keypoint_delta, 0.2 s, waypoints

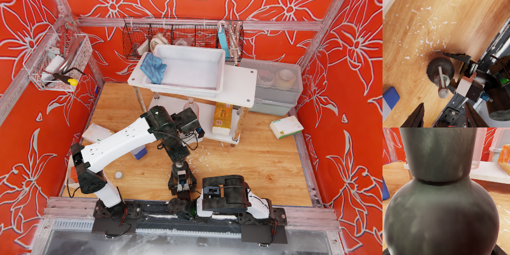R -49 882 335, -14 7 99, 99 1 14, 75. L -47 704 337, 16 99 4, 49 -4 -87, 48. Camera 932, 0 84 55, 100 0 0

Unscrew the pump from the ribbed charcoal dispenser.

R502501501543501506461499493 L501502503498502504492498511
